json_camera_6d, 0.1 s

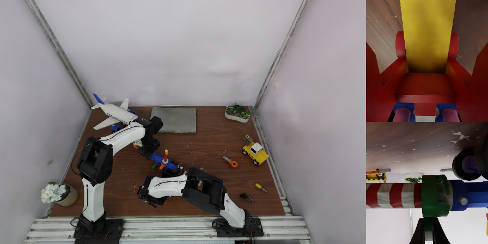R -11 232 836, 46 -39 80, -86 -40 30, 11. L -172 174 933, -2 63 77, 53 -65 55, 52. Camera 896, 1 -63 -78
{"right": {"position": [-0.011, 0.232, 0.836], "rotation": [-0.205, 0.829, 0.520, -0.863, -0.404, 0.304], "gripper": 0.011}, "left": {"position": [-0.172, 0.174, 0.933], "rotation": [-0.851, -0.416, 0.322, 0.525, -0.653, 0.546], "gripper": 0.052}}

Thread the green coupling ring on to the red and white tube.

{"right": {"position": [-0.019, 0.228, 0.839], "rotation": [-0.224, 0.827, 0.515, -0.861, -0.416, 0.294], "gripper": 0.000}, "left": {"position": [-0.172, 0.174, 0.933], "rotation": [-0.851, -0.416, 0.321, 0.526, -0.653, 0.546], "gripper": 0.038}}
